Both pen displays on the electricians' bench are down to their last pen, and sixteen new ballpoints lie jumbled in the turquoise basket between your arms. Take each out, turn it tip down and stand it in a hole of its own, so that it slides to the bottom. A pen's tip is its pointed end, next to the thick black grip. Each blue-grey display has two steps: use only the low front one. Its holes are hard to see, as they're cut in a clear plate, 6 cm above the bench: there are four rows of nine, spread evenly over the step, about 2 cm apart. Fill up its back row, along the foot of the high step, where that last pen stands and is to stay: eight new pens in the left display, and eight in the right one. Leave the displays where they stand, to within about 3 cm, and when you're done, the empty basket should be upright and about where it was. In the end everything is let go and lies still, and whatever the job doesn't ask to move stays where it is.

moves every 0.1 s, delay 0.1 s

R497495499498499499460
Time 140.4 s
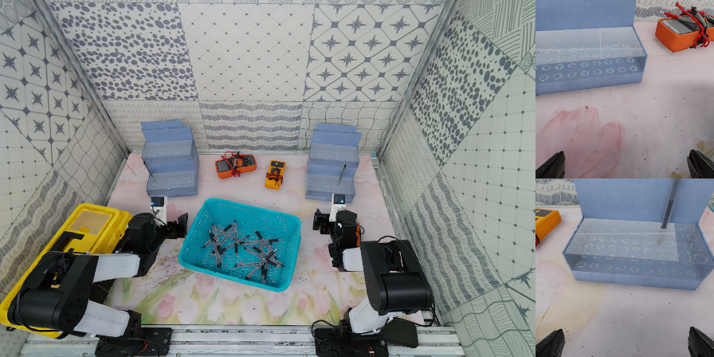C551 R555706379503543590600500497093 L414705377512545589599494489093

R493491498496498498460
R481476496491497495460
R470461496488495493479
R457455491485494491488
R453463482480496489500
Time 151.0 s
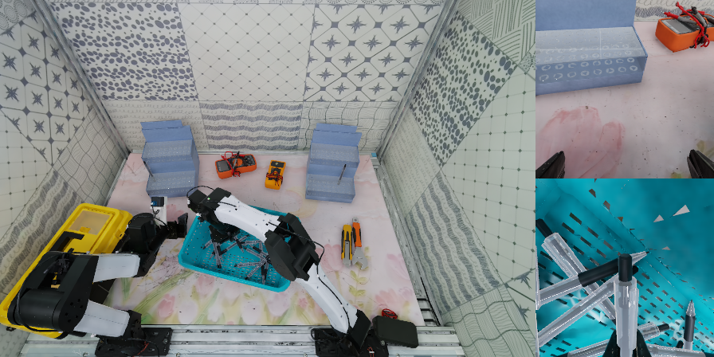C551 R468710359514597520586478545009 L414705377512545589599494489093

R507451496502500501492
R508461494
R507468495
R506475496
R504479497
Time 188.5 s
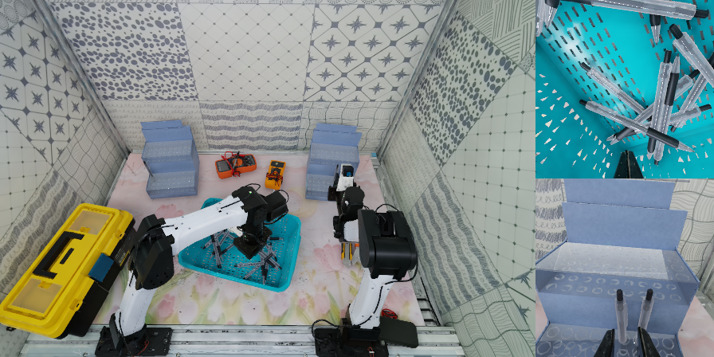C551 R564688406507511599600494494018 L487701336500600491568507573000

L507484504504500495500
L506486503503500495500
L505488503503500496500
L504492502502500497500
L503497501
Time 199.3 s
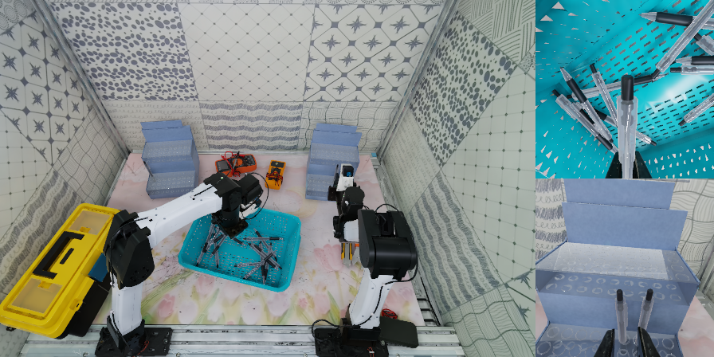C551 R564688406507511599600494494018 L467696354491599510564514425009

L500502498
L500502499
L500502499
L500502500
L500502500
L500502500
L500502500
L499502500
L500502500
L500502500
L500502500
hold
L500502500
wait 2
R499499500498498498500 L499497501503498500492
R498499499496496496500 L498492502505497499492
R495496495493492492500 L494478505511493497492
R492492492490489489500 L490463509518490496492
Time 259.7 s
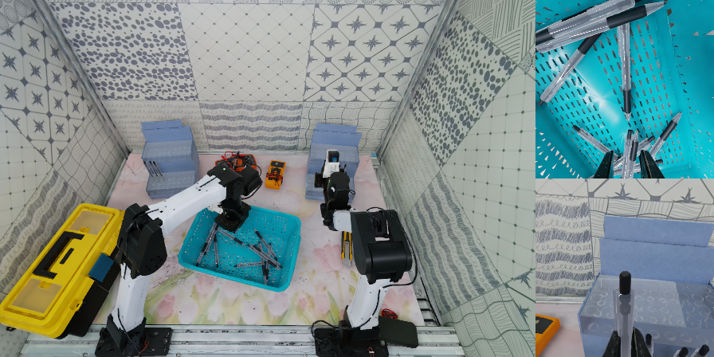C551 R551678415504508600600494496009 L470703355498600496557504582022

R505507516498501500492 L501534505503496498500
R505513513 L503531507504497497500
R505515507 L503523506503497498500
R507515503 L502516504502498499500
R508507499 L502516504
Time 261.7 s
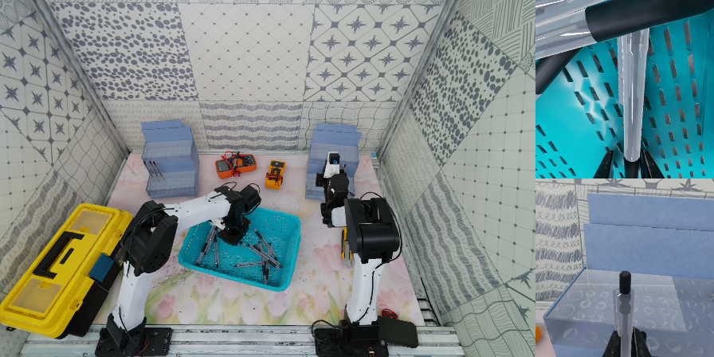C551 R555686421505501600600495495010 L471722356501600499554501584008

R500536496490500499507 L500503498500500501492
R500522497493500499500 L501502497500500501492
R500510496496500500500 L508500493500500501492
R500508493496500500500 L514498489
R499506483494500500500 L520497486
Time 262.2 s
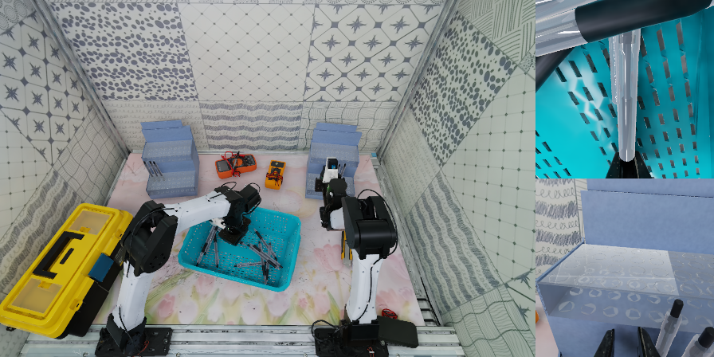C551 R555694420505508600600495496018 L471722356500600499553500585008

R499500473493500500500 L526495482
R499484468488500500500 L521495486499501500514
R498467468486500500500 L513496490499500500514
R497468477487500501500 L502496497499500500512
R497486482486500501500 L496495501
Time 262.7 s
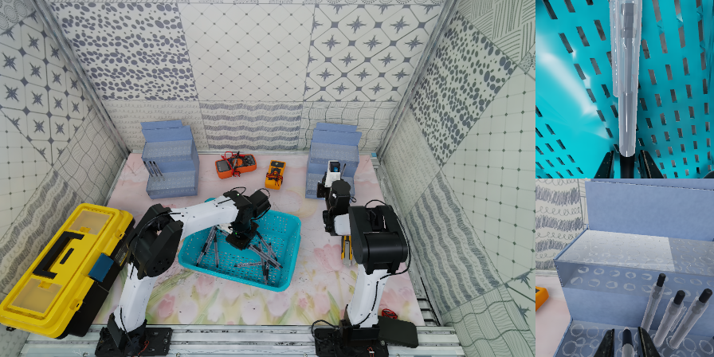C551 R555686410505517598600494496018 L477722352500600500554500584021

R498512487485500500500 L490495505
R498519492487500500500 L484494508500501501500
R498509495493500500500 L481493510
R498500497497500500500 L481493509
R498496498 L487492504500503502500
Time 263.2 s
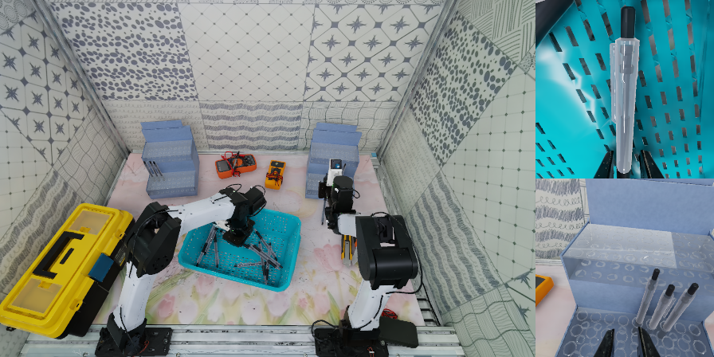C551 R555690407505529596600494497018 L473722355500600499552501586021

R498495498 L491492501501503502500
R498494498 L494493499501503502500
R499492499 L495495498501503501500
R499493500 L496499498501503501500
R499497501 L496504498501503501500
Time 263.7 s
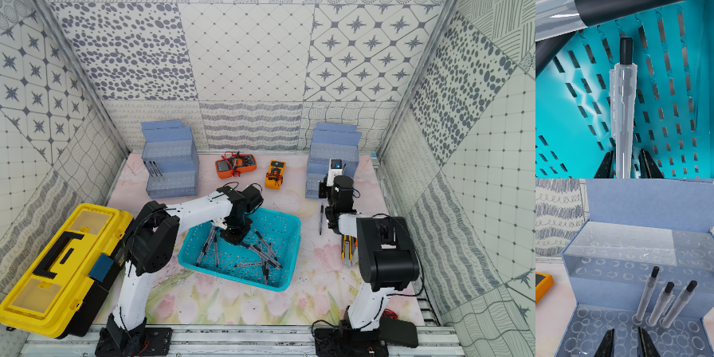C551 R555689406505530595600494497018 L472722356500600499552501585021

L496503498501503502500
L496503498500503502500
L496503498500503502500
L496503498500503502500
L496503498500502502500
L496503498500502502500
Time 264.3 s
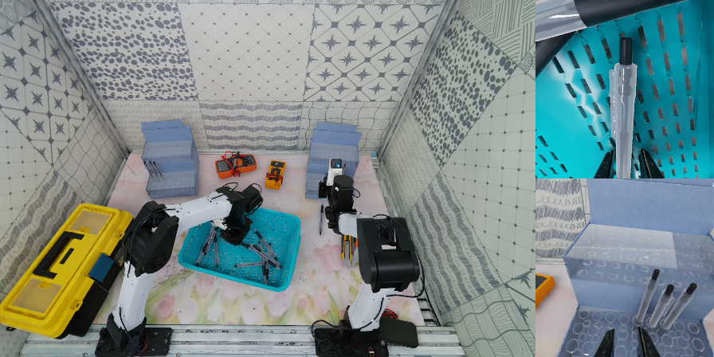C551 R555689407504529595600494497018 L472722356501600499552500585021

L496503498500502502478
L496503498500503502478
L497503500501502502492
L497503499501502502492
L496503499501502502492
L497501500
L497500499
L497488499
L496475499
L496461500
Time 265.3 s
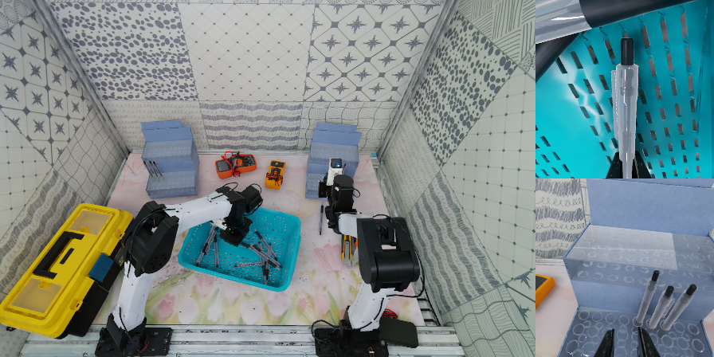C551 R555689407504529595600494497018 L471722355499600498552502585008

L498449501
L499446501502502500492
L496455498
L495459496
L495462496
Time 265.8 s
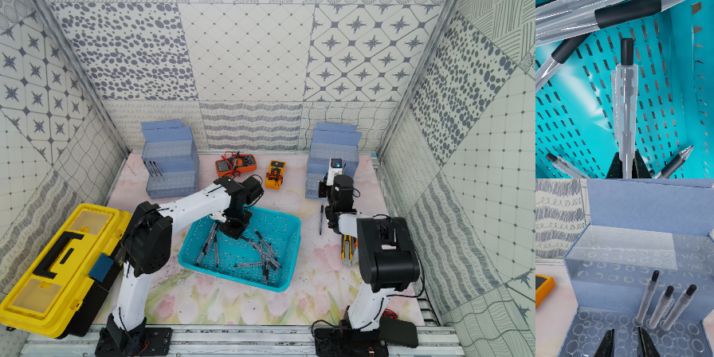C551 R555689407504529595600494497018 L471711356499600498552503585008

L497462498
L497464499502502499492
L497467498502502500492
L497470498
L497471498502502499492
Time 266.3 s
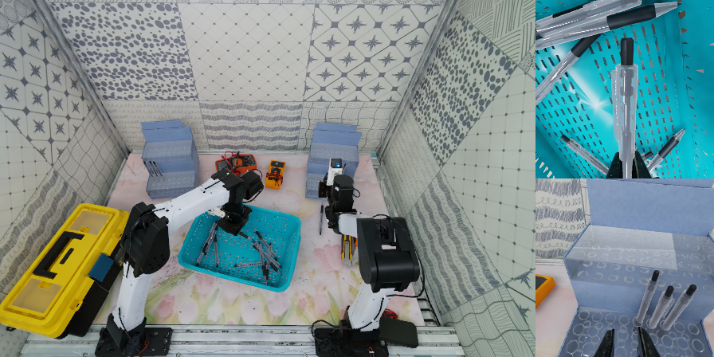C551 R555689407504529595600494497018 L471704357498600497552503585008

L497474498502502499492
L497475498502502499492
L498474498503502499492
L499476499503502499492
L498478499503502499492
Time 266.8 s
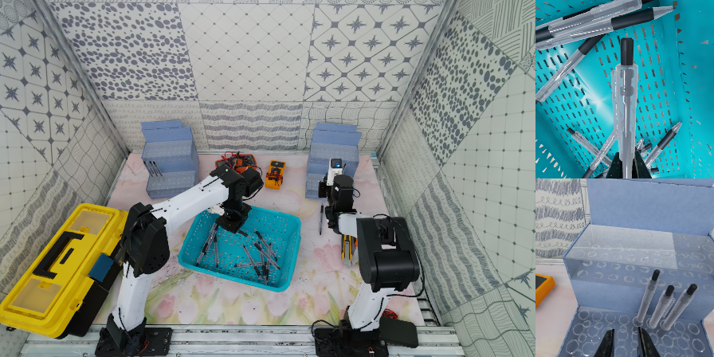C551 R555689407504529595600494497018 L471701356498600497552504585008

L498480499503502499492
L498481499503502499492
L499481499503502499492
L499481500503502499492
L499483500503502499492
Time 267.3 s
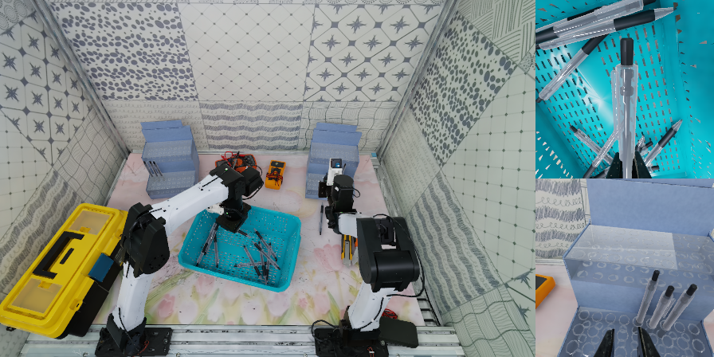C551 R555689407504529595600494497018 L471700356498600497552504585008

L499487500503502499492
L499493499
hold
L501503499
L502503499
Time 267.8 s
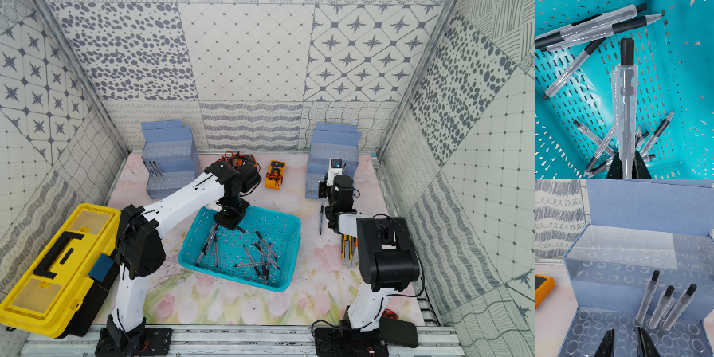C551 R555689407504529595600494497018 L470695357499600500554501584008

L502503499
L501503500
L500503500
L500503500
L500503501
L500503501
L500503501
L500503500
L500503500
L500503500
L500503500
L500503500
L500503500
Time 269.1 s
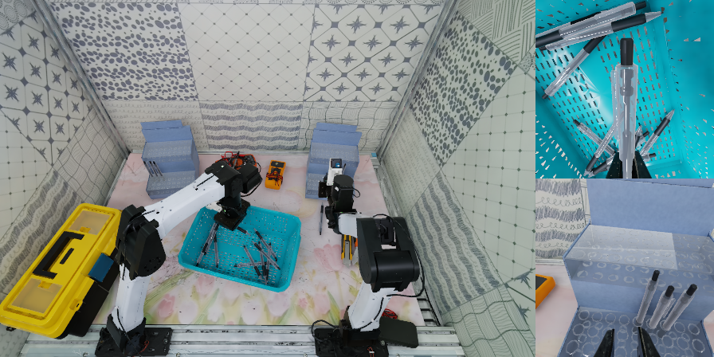C551 R555689407504529595600494497018 L471696356499600500554500584008

L500502500
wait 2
L499496501502501500492
L498490502505503501492
L494476505510506502492
L492461507515509502492
L492455507516509501492
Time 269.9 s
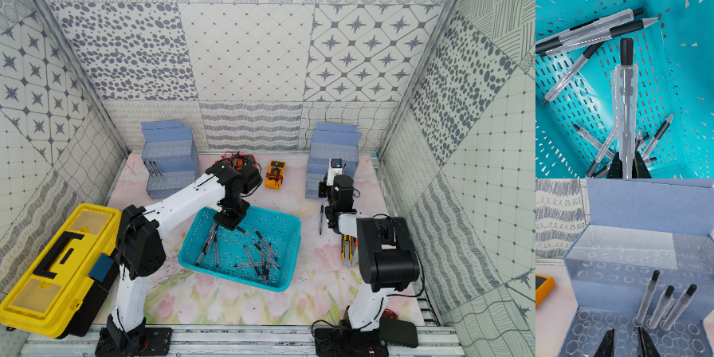C551 R555689407504529595600494497018 L469695357496600504557499582008

R500500499500500500515 L488446510518510501492
R500500499500500500515 L484443513519510501492
R500500500500500500509 L482444514519510502492
L477446516520510504492
L472447520521510505492
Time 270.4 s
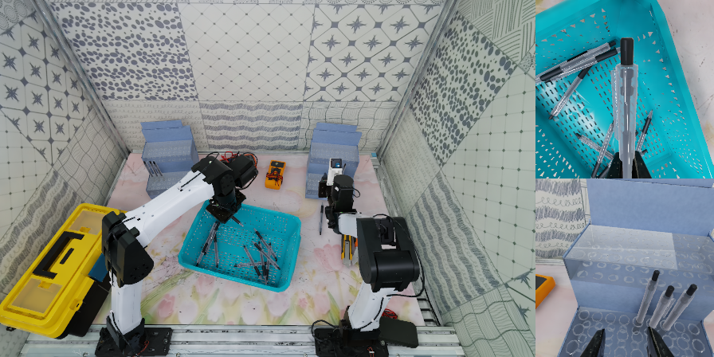C551 R555689407504529595600494497032 L465680362496597524567485573008

L474454519519509505492
L469460524522509506492
R500500499 L465467529524510507492
L473475524520508506492
R499499498497501501500 L474475529523508506492
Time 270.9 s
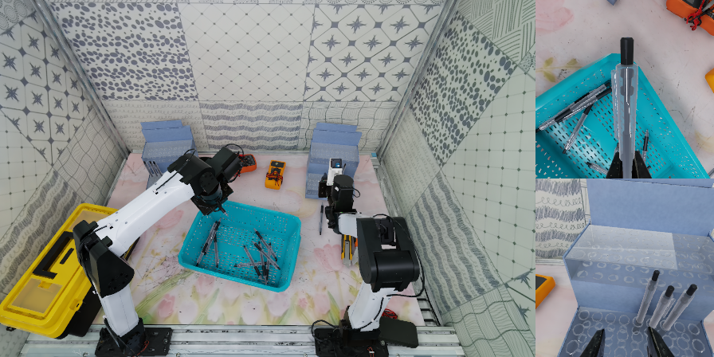C551 R555689407504529595600494497032 L454672367491590542576479561008

R499498496494501501500 L473478532525509507492
R499497492488502502500 L466481534528510509492
R499493488484503502500 L463475540531510510492
R498489483481503503500 L466470544533510510492
R498491479479503503500 L469467545534509511492
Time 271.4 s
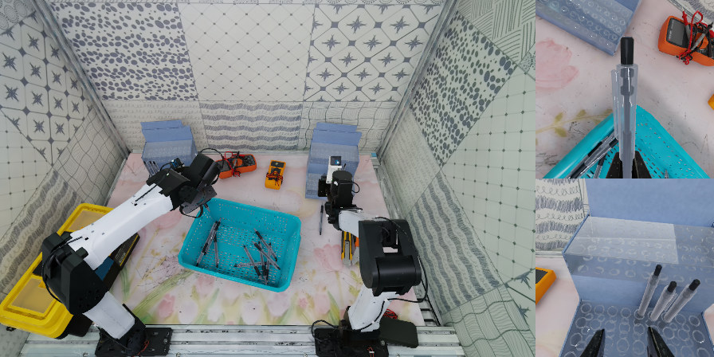C551 R554686406505539592600496496032 L440674376487578561586478547008

R498499474476504503500 L469467545534509512492
R499505470474504502500 L468465544534508513492
R498508467473504502500 L467462544535507514492
R499507465473504502500 L467458543535506515492
R499506465474504503500 L468456542535506516492
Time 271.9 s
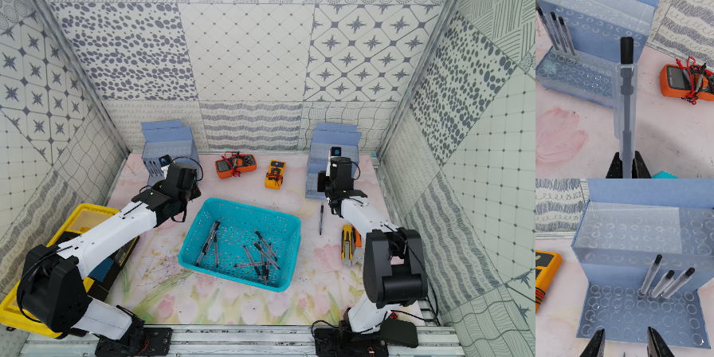C551 R552684400506561579600499493032 L426676388482557580593484532008

R499505464474504503500 L468453541536505516492
R499505463474504503500 L468452540536505516492
R499507463474504502500 L470454539535505517492
R498513462473504502500 L473461537533505518492
R498521462472504502500 L475465534532505519492
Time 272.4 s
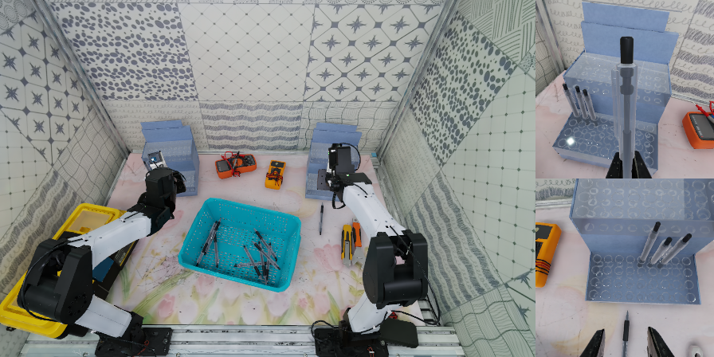C551 R551680393507577563599501489032 L410674401474528593596498527008

R498528461470504502500 L478472528529504516492
R498530461471503503500 L481476524527504513492
R498523467477502502500 L490471515523504508492
R497520470480502503500 L495475512519504504492
R497517473482502503500 L498477510516504502492
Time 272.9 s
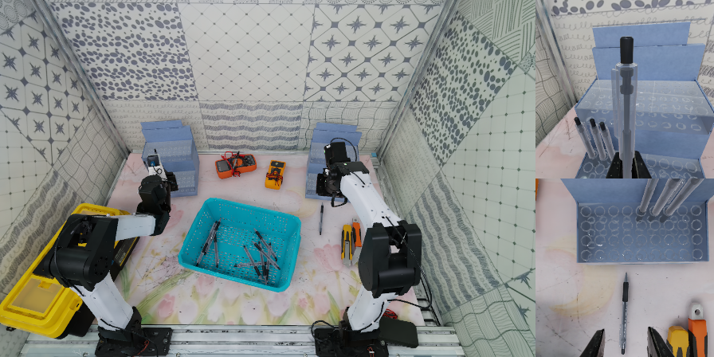C551 R550688385507591542599500485032 L402678410473510596596508526008

R497516476483502503500 L497485510514504501492
R497515478485501502500 L497489509511503501492
R498513480486501502500 L498487508511503500492
R498511481487501502500 L500483508511503500492
R498510483487501502500 L500482508511503500492
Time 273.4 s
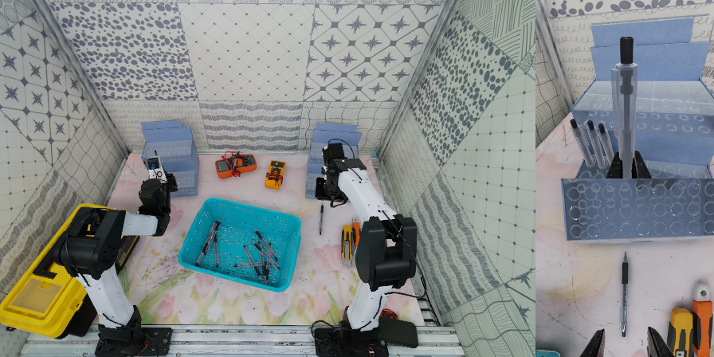C551 R549692382505595530598500483032 L401683412474507596597508525008

R498510482487501502500 L500482508510502500492
R498510482487501502500 L500481509510502500492
R499509482489500502500 L500478509510502500492
R499508483489500502500 L500476510511502500492
R500508484489501502500 L500476510511502500492
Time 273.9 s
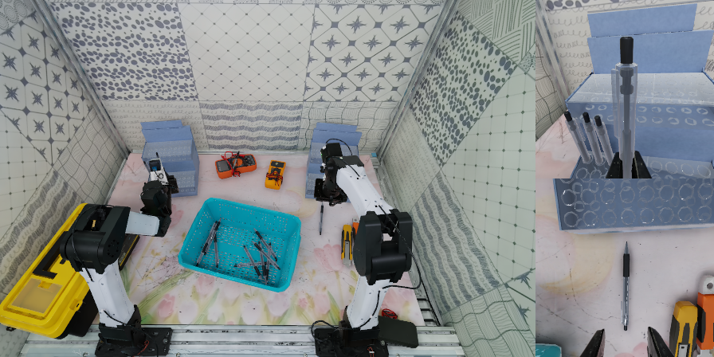C551 R549694381504597524598500482032 L400686413474507596597508525008

R500506485490501501500 L500475509511502500492
R500505485491500501500 L501475507510502500492
R500504485492500501500 L501473507511502500492
R500503486493500501500 L501472506511502500492
R500503487494500501500 L500472506510502500492
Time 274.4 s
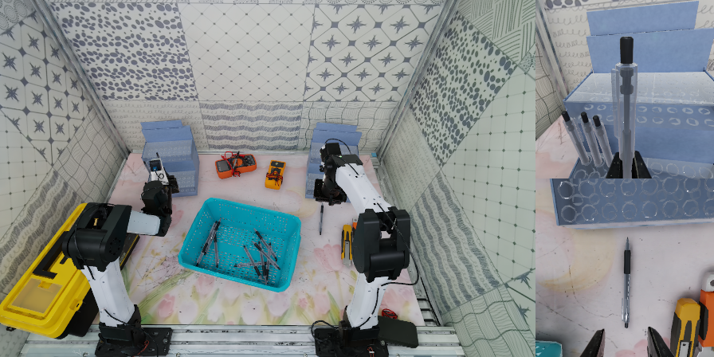C551 R549695380504598520598500482032 L400687414474507596597508525008

R500503488494500501500 L501473506510502500492
R500502491496500500500 L501476505509502500492
R500501494 L501482503507502500492
R500501498 L500490501504501500492
L500496500
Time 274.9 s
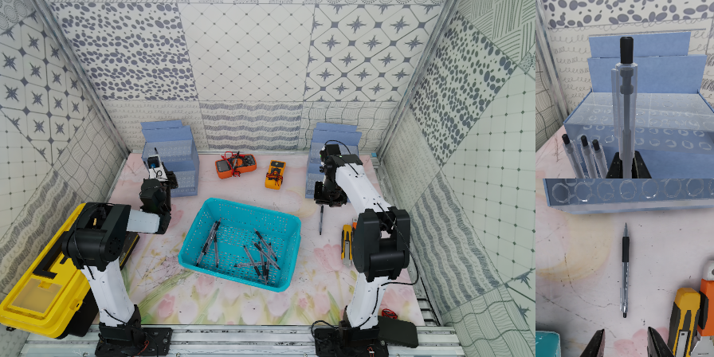C551 R548695377503599515598499482032 L400680415476498597597505524008

hold
hold
hold
hold
R500507501500501500489 L499502503
R501514500500501501489 L498503506498500500492
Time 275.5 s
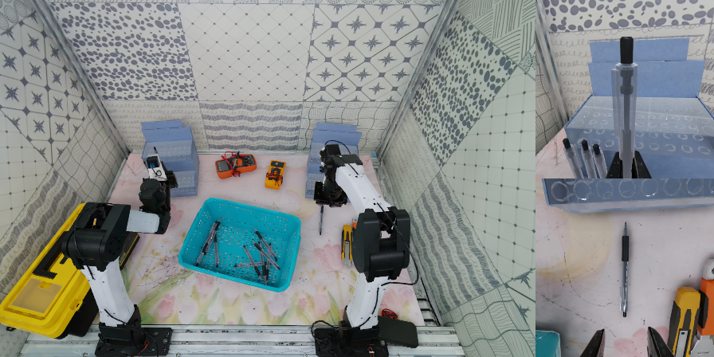C551 R548695377503599515598499482028 L400680415477497597597505524008

R501529500500502501494 L497505512497500500492
R501542499 L497511516495500500492
R501545502501503500500 L497518518493500500492
R501541506503502500500 L498523520491500501492
R500536508504502501500 L498525521490500501492
